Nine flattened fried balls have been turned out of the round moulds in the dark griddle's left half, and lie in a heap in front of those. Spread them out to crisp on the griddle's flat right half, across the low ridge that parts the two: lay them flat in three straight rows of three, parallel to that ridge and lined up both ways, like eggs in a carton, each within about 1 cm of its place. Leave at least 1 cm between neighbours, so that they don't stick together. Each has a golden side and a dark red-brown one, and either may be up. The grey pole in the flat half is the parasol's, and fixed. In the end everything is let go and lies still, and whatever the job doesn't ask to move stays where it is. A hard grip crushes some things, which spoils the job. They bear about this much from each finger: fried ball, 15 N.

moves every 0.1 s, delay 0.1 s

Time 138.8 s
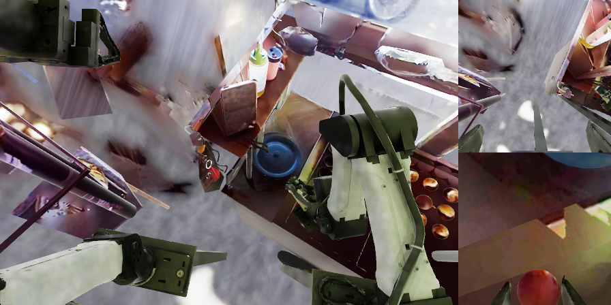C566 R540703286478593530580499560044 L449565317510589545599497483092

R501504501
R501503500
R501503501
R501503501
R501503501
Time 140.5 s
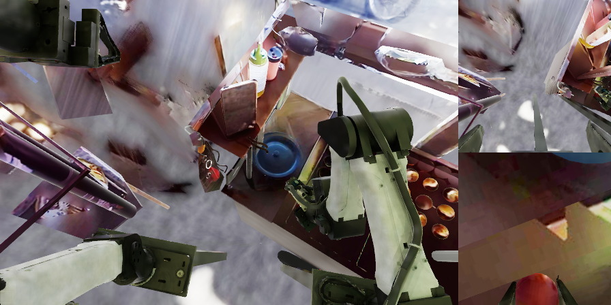C566 R540705286479593531580499560032 L449565317510589545599497483092

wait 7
R499494504501500501500
R499488509503500501500
R499480507502500501500
R499473505
R500470500500500500500
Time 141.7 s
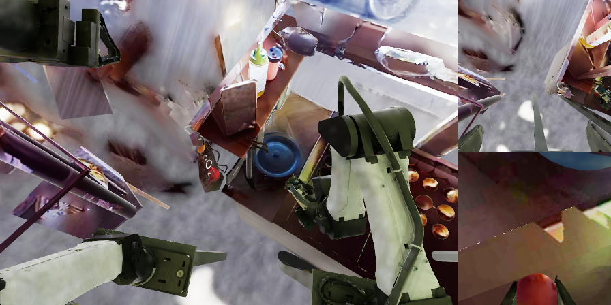C566 R540703287479592532580498560031 L449565317510589545599497483092

R501473494498500500500
R501482494
R500488497
R500493498
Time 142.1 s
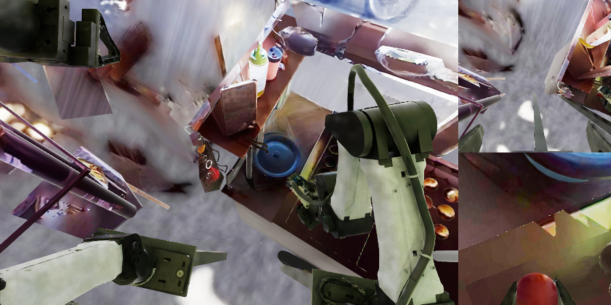C566 R540697287479593531580498560031 L449565317510589545599497483092

R500493497
R500493498
R500493498
R500494500
R500497500
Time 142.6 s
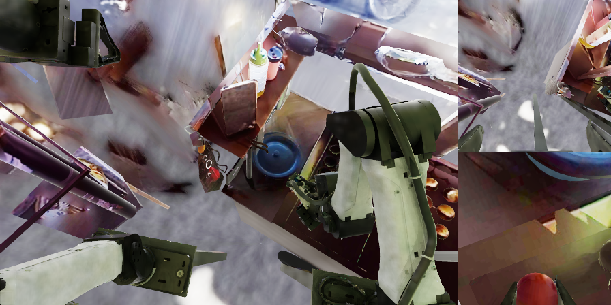C566 R540696286479593531580499560031 L449565317510589545599497483092

hold
hold
hold
hold
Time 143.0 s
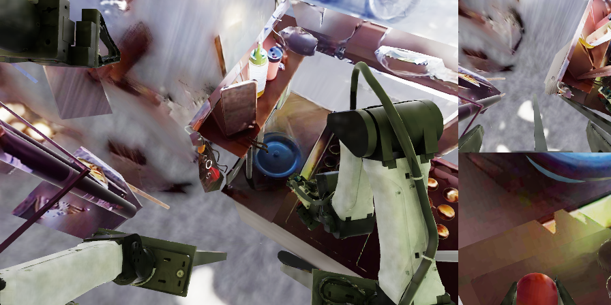C566 R540695286479593531580499560031 L449565317510589545599497483092

hold
R509498500500506500500
R519497500500512500500
R529496501500519500500
R536495504501524500500
R538495505502525499500
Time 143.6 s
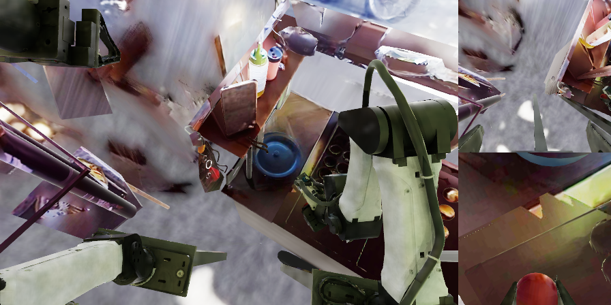C566 R545694285482593531587500550031 L449565317510589545599497483092

R539495505502526499500
R539496504501526499500
R540495504501526499500
R540495504502526499500
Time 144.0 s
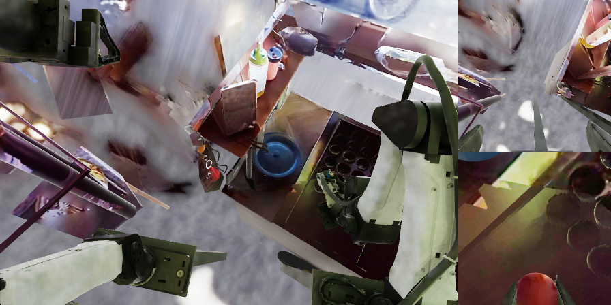C566 R557693286490593535597501525031 L449565317510589545599497483092

R541496502501526498500
R540497501501526498500
R541497502501527498500
R541498501500527499500
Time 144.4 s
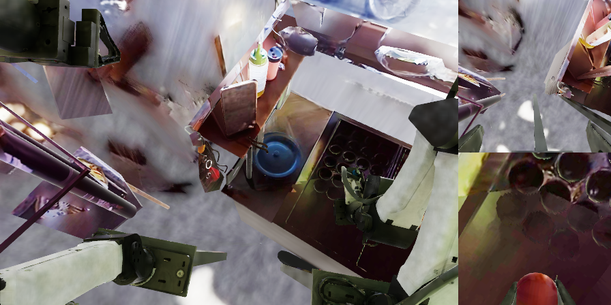C566 R569692287501593537600500498031 L449565317510589545599497483092

R542498502500527499500
R544498506502527498500
R546498509503527497500
R546499508502527497500
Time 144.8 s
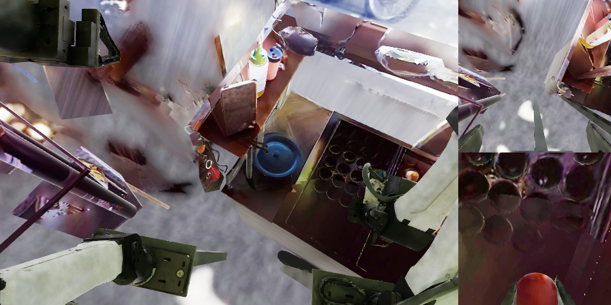C566 R580691286510594534596501470031 L449565317510589545599497483092

R546500507502527497500
R547500507502528496500
R547500506502528497500
R547501505501528497500
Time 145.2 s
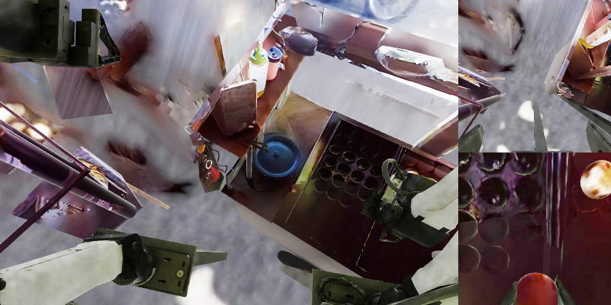C566 R592692287518594529584500446031 L449565317510589545599497483092

R548501506502528496500
R548506505502526496500
R546510505502523496500
R539514501500520497500
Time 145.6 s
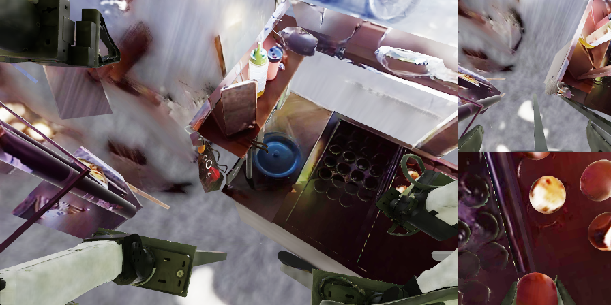C566 R605693288526594524567500426031 L449565317510589545599497483092

R524521496498514498500
R513525492497509499500
R507525492497506499500
R508521493498504499500
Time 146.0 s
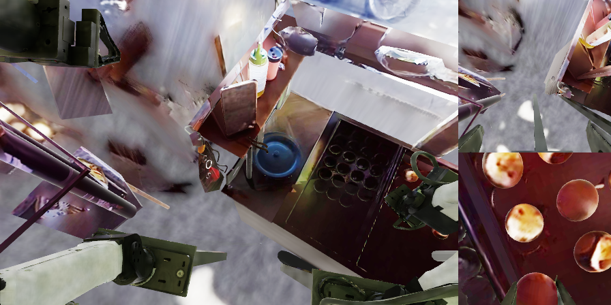C566 R612697289529593521558500418031 L449565317510589545599497483092

R510517496499504498500
R510514497500503498500
R508514497500503498500
R506516497499502498500
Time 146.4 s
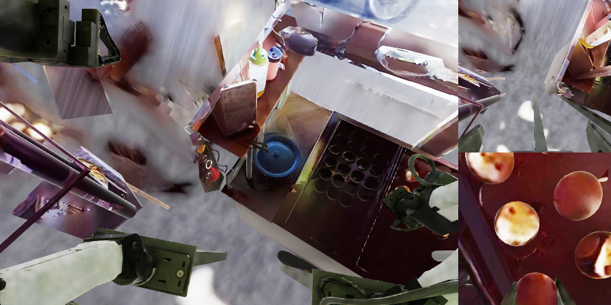C566 R612700289530593520556500417031 L449565317510589545599497483092

R506517497
R506515497
R506511497
R506509497
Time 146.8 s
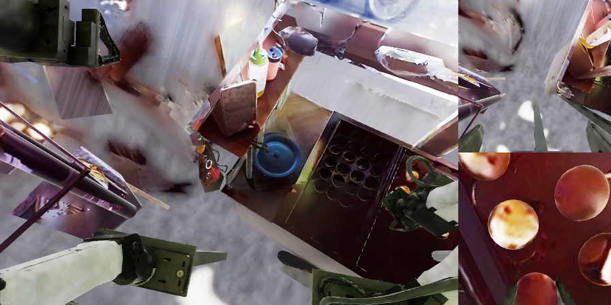C566 R613703289530593520556500417031 L449565317510589545599497483092

R506508497
R506508497
R506508497
R504506496
R503504497
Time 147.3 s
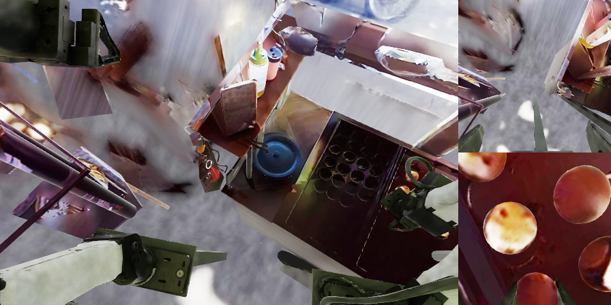C566 R613704289531593519556499417031 L449565317510589545599497483092

R502501499
hold
hold
hold
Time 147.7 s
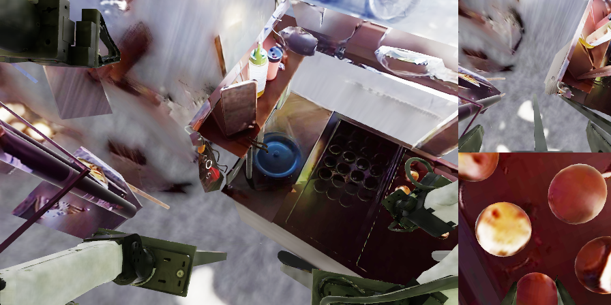C566 R614705288532593518555498417031 L449565317510589545599497483092

R500500500500500500513
R500500500500500500513
R500500500500500500507
hold
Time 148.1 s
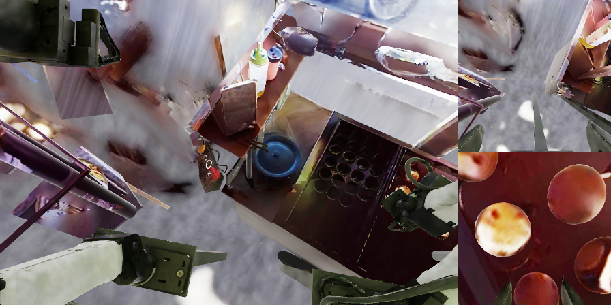C566 R614705288532593518555498417043 L449565317510589545599497483092

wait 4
R504491504502500499500
R507481509503500498500
R507471509503500498500
R507462510503500498500
R502453507
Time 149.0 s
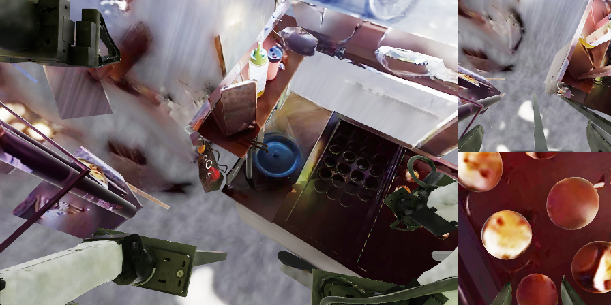C566 R615701289533592520555498416043 L449565317510589545599497483092

R496449505
R481446507
R470447511
R459461514
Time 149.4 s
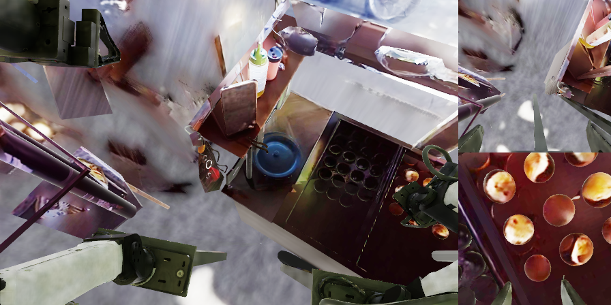C566 R613686290533592519554498416043 L449565317510589545599497483092

R457474513
R459484508501502501500
R459486505500503501500
R459486507501504500500
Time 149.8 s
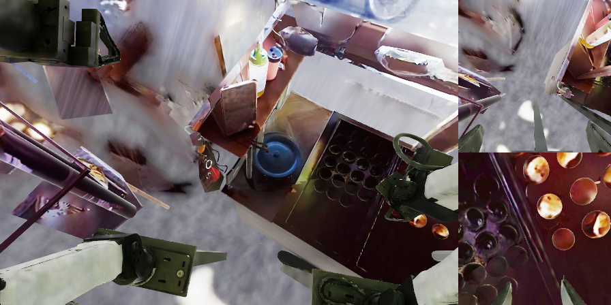C566 R599680293532593520557498418043 L449565317510589545599497483092

R460486509502504500500
R463486508502504499500
R468487506502504499500
R472488505502504499500
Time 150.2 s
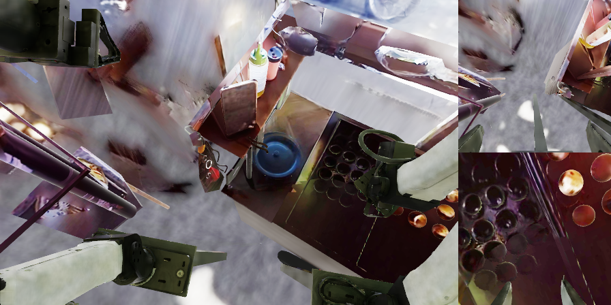C566 R586678296531593519557498418043 L449565317510589545599497483092

R477489504501504499500
R483490502501503499500
R487490504502503499500
R489489506503502499500
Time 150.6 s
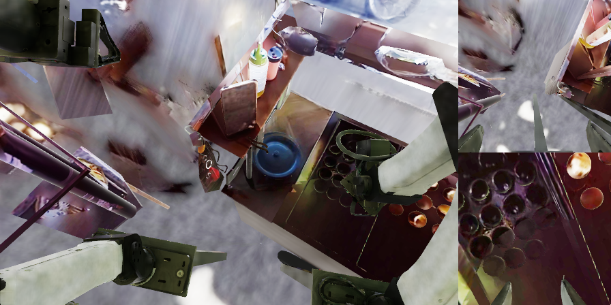C566 R578677295532593517555496417043 L449565317510589545599497483092

R489490506
R489490507
R489490507
R489490508
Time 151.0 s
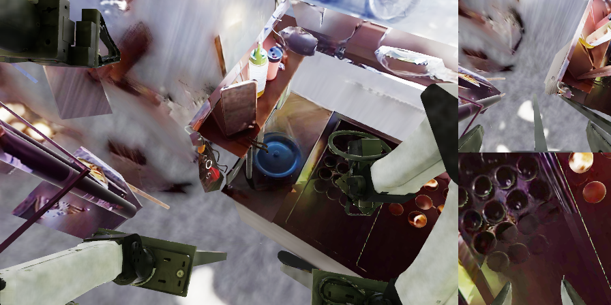C566 R575676295532593516554496416043 L449565317510589545599497483092

R490489509
R493490509
R496490509
R497491508
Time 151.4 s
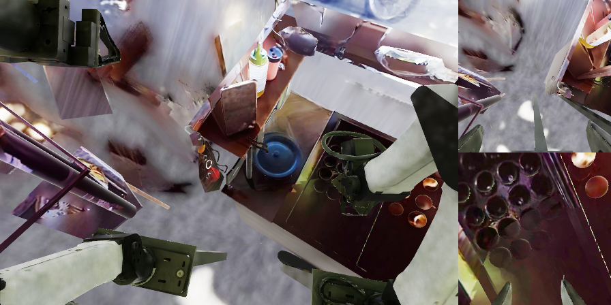C566 R573676295532593516554496416043 L449565317510589545599497483092

R497491508
R497491508
R497491507
R498492507
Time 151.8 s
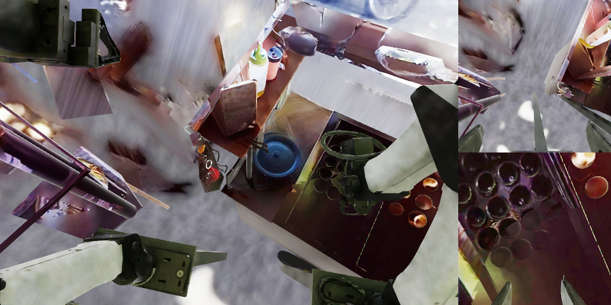C566 R573675296532593517554497416043 L449565317510589545599497483092

R499496504
R500498501
hold
hold
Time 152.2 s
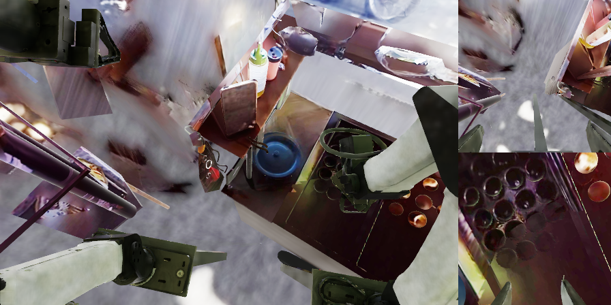C566 R573674297533593519554498416043 L449565317510589545599497483092

hold
hold
hold
hold
